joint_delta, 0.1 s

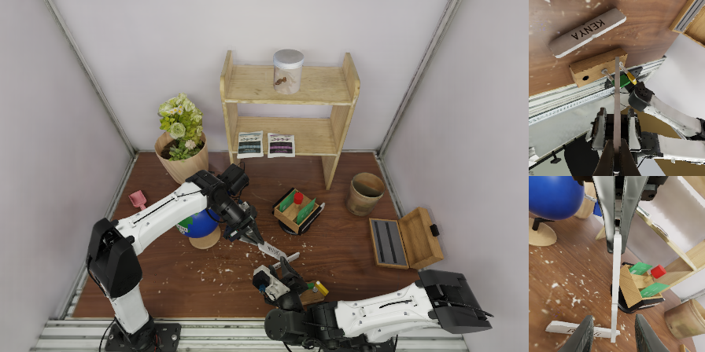R joints 93 63 23 2 74 -1, 152 -78 160, 95 25 -19, 31 -74 60, 37. L joints -40 104 92 -68 49 -54, 204 -27 199, -40 -66 -64, 30 -75 58, 6. Camera -125 -42 883, 64 0 -77, 0 -100 0

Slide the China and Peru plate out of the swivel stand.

R476510482610474433499 L500500500500500500494
